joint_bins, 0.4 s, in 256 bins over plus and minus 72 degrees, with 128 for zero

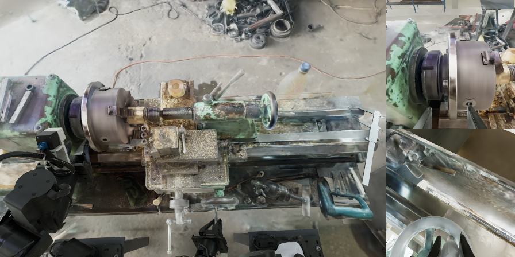R joints 98 124 59 -63 42 -80, 86 -96 916, 72 -36 -59, 1 86 -51, 17. L joints -27 42 50 -33 -25 -10, 268 256 1227, 93 1 -38, 0 -100 -1, 35. Camera 70 -24 1766, 39 -1 -92, -4 -100 -1

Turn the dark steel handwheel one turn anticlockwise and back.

128 154 144 97 126 123 81 128 128 128 128 128 128 99
